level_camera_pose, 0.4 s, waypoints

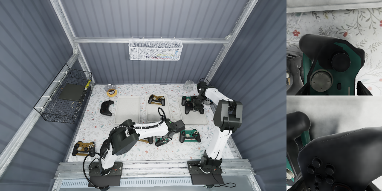R 416 794 546, 0 99 16, 0 16 -99, 74. L 134 799 320, -1 94 33, 100 1 0, 64. Camera 867, 0 77 64, 100 0 0
R604699387500599516500516401074 L533700330499594533600501500064

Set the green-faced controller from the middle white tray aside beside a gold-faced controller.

R604698387500599516500516401034 L532699330499593536600500501023
